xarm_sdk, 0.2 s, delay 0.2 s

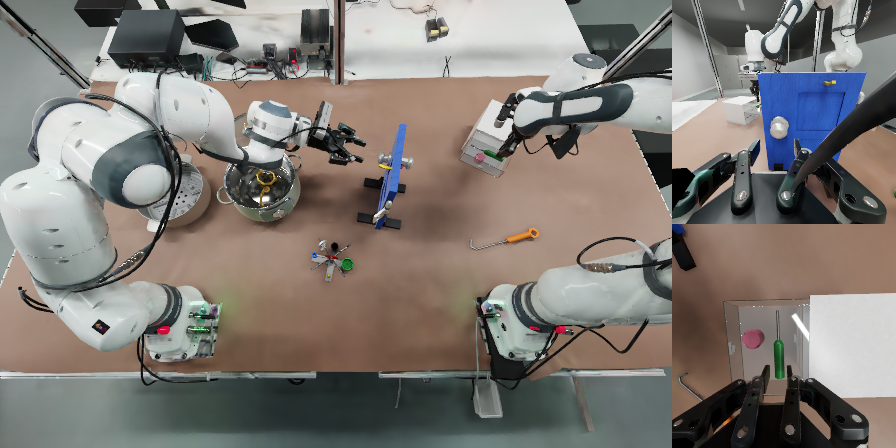R 508 -556 136, 0 0 -100, 85 -52 0, 27. L 463 -57 205, -20 -94 -28, -98 21 0, 56. Camera -51 22 935, 35 1 -94, 0 -100 -1
right.set_servo_cartesian([508.5, -555.6, 136.2, 179.9, -0.3, 58.4])
right.set_gripper_position(270)
left.set_servo_cartesian([462.6, -56.5, 205.0, 179.8, -73.9, -101.8])
left.set_gripper_position(551)

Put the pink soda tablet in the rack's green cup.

right.set_servo_cartesian([508.6, -552.2, 174.5, 181.7, 0.5, 52.7])
right.set_gripper_position(268)
left.set_servo_cartesian([462.5, -56.5, 205.0, 179.6, -73.9, -101.6])
left.set_gripper_position(556)
